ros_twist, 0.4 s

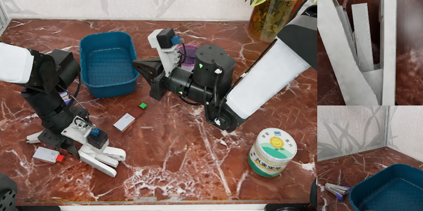R 311 58 159, 52 85 -2, 85 -52 -1, 0. L 169 189 24, -12 -29 -95, -87 49 -4, 37. Camera -164 24 571, 65 -2 -76, -1 -100 2

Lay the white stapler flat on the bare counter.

right_twist: {linear: {x: 0.000, y: 0.000, z: 0.000}, angular: {x: 0.00, y: 0.00, z: 0.00}}
right_gripper: {position: 0.000}
left_twist: {linear: {x: 0.001, y: 0.000, z: 0.000}, angular: {x: 0.00, y: 0.01, z: 0.00}}
left_gripper: {position: 0.032}
